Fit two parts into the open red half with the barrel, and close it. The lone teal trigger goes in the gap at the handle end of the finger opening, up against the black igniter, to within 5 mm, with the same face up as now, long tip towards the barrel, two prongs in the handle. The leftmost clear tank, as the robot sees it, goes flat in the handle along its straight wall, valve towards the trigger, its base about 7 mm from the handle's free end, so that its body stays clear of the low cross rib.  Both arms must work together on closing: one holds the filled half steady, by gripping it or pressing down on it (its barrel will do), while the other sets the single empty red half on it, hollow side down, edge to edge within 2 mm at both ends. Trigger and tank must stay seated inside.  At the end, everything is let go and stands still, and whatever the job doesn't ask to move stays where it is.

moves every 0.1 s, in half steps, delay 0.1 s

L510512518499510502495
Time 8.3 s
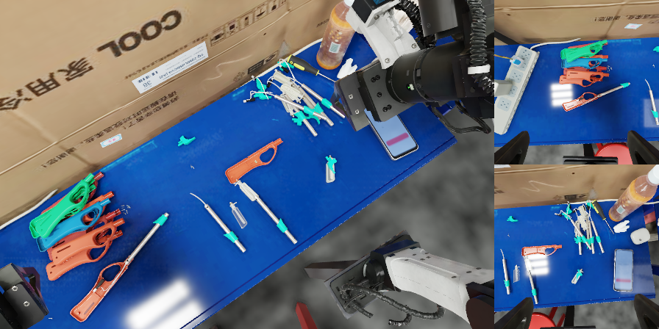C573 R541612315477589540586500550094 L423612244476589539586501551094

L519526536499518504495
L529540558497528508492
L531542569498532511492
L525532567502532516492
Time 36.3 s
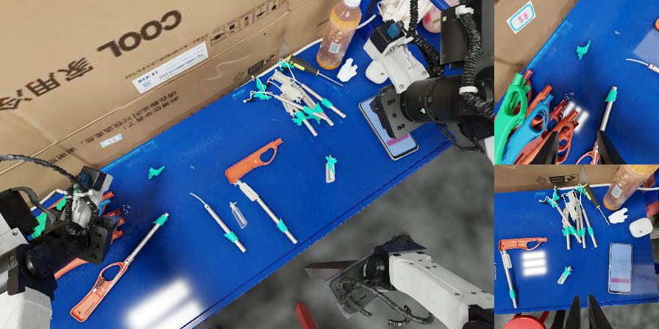C573 R552627316477589539586500551008 L438658276516587547594501465037

L536508584517542504500
L538508585517542504500
L537504579517540504500
L541510580516542501500
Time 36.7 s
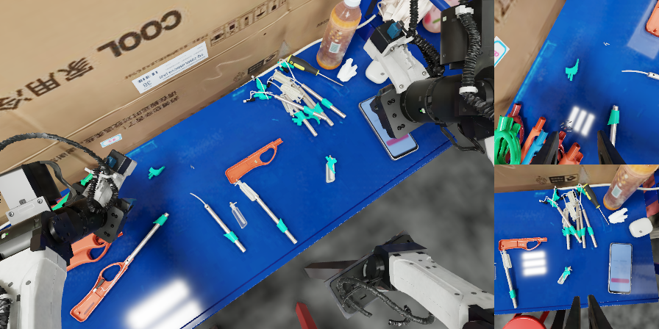C573 R552627316477589539586500551008 L443663286524586545585503448037

L541510575514540500500
L540510574514540500500
L537514560512534500500
L530514546510528499500
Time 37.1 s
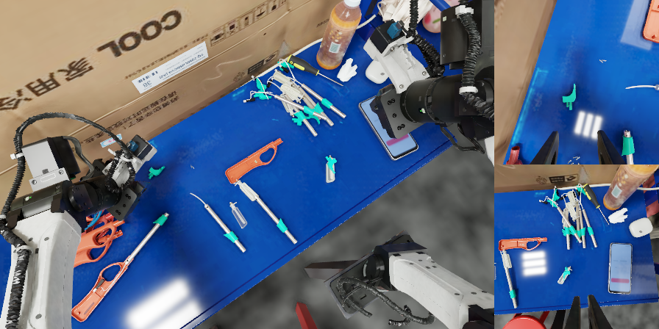C573 R552627316477589539586500551008 L448668296531585542575505434037

L524514537510522499500
L521510533510518499500
L520506532509516497500
L520502532509516497500
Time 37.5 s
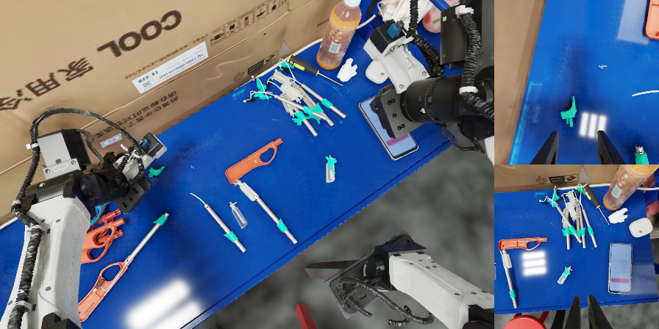C573 R552627316477589539586500551008 L450673299534585540570506428037

L518502531509514497500
L520502528508514498500
L520504528507514497500
L518500527507512497500
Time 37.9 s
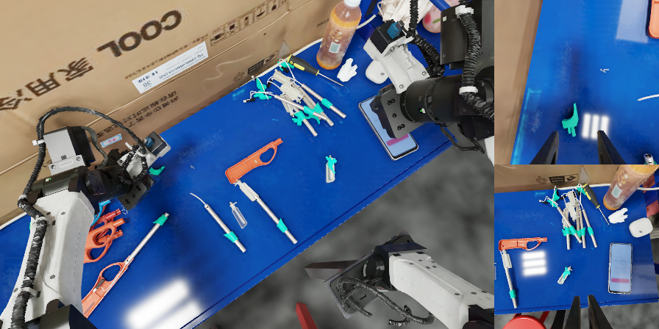C573 R552627316477589539586500551008 L451675301535585540567507426037

L515496522507510497500
L513492516507508497500
L513490516507508497500
L513490516505508496500
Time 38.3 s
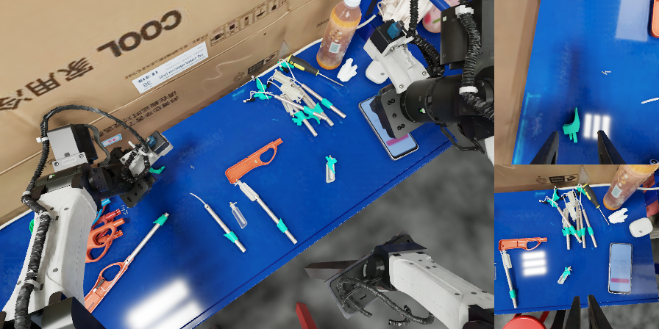C573 R552627316477589539586500551008 L451676302536585540565508425037

L515492514505508496500
L514494512505506496500
L509498504
L506500502
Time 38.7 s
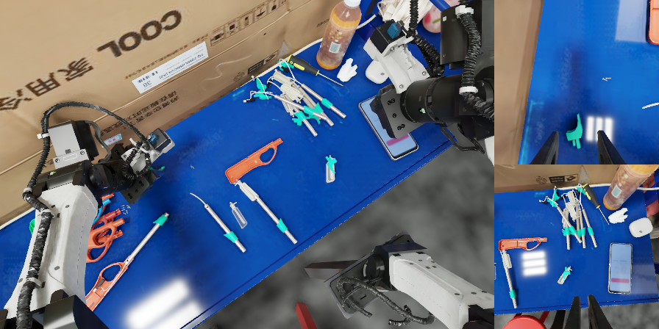C573 R552627316477589539586500551008 L453674304538583541563509423037

hold
hold
hold
hold
L492500502500486493511
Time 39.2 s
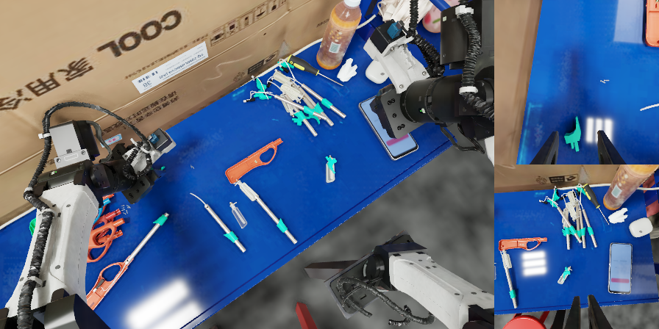C573 R552627316477589539586500551008 L453675304539583541563509423037

L486500503500474486511
L486500500498474484507
L484504492497466479500
L478502490497458476500
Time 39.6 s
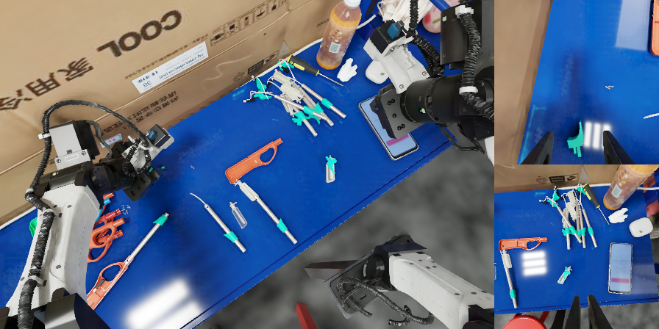C573 R552628316477589539586500551008 L454674306540580544568507427048

L476500489497462479500
L479486496500472488500
L483476501504484493500
L488478497505488496500
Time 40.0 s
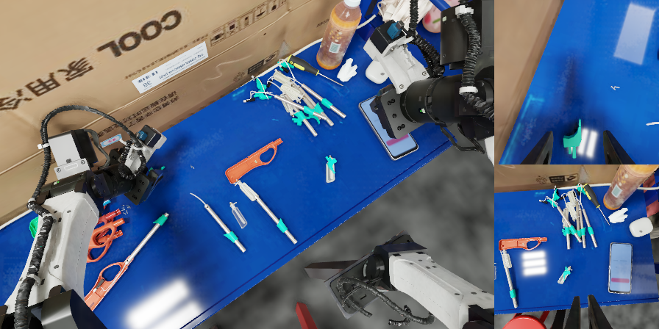C573 R552628316477589539586500551008 L452677305540579547577499436048

L488480492504490498500
L488480492503492499500
L488480492503494499500
L491478499
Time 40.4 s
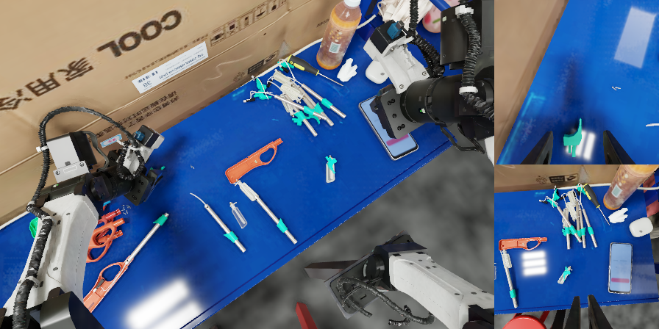C573 R552628316477589539586500551008 L451677304540578548579498439048

L497488498
hold
L502504497
L501504498
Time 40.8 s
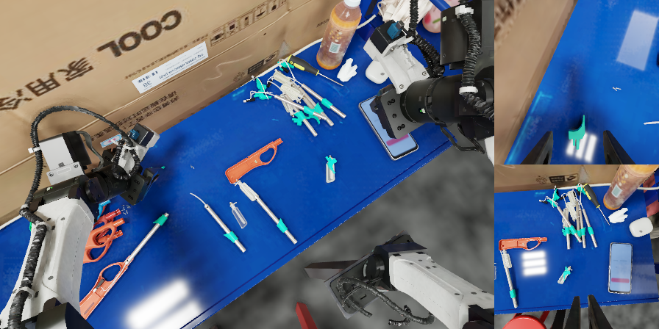C573 R552628316477589539586500551008 L450674304539577550580499440048

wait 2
L498516499500500500495
L497528498500500500495
L494534498500500500494
L494530501
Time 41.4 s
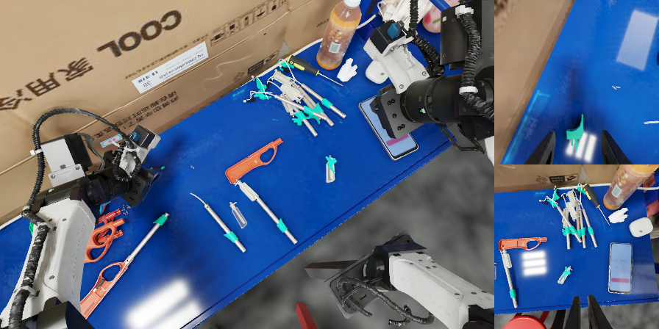C573 R552628316477589539586500551008 L451675304539577550580499440044

L495532504
L496536502
L497542501
L497544501
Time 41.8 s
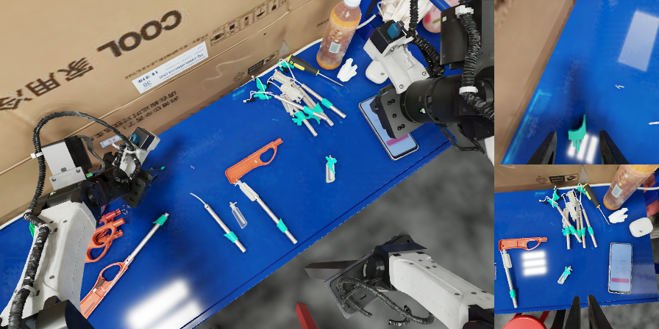C573 R552628316477589539586500551008 L450676304538576552580501440041

L498548499
L499552497494500498500
L499550497492500497500
L499544497494500498495
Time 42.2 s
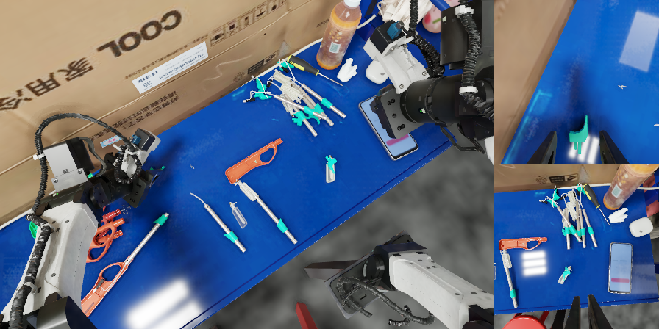C573 R552628316477589539586500551008 L450678304538576553580501440041

L499538497494500498495
L499536497494500498492
L499536497494500498492
L499536497494500498492
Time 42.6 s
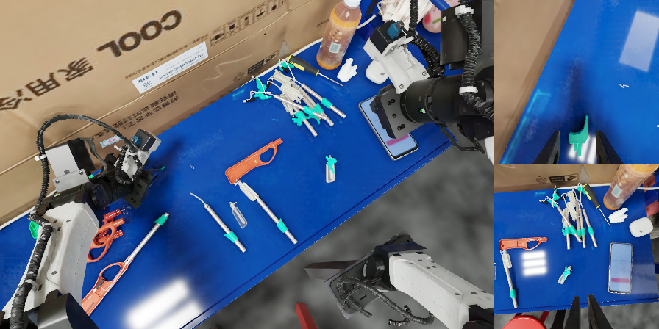C573 R552628316477589539586500551008 L450679305538576553580501440033

L499532497494500498492
L499520497496500499492
L498506499497500501492
L498500499499500502492
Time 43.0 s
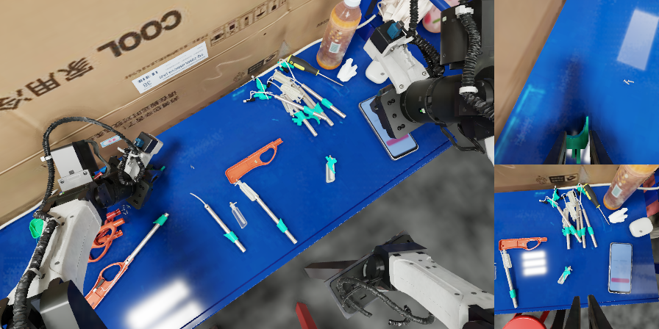C573 R552628316477589539586500551008 L450683304539577551580499440021

L497500501499500502492
L497500501499500502495
L497500501499500502495
L497500501499500502506
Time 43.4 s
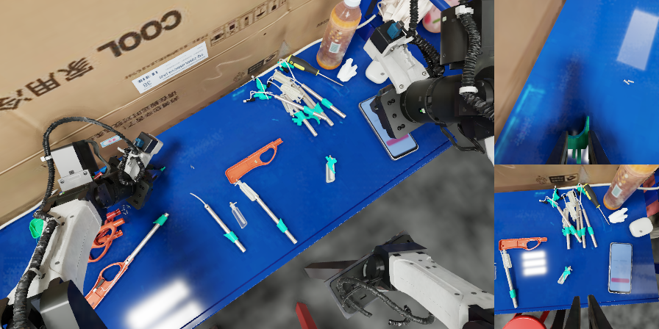C573 R552628316477589539586500551008 L450683304539577551580499440019

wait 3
L496472492
L493446486
L484444458
L477440437
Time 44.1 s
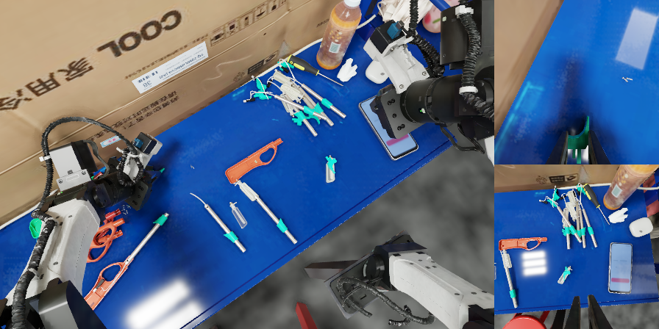C573 R552628316477589539586500551008 L449683302539578548580496441019

L473440418508500503500
L488454430506502502500
L495466427504504498500
L499472425504506498500
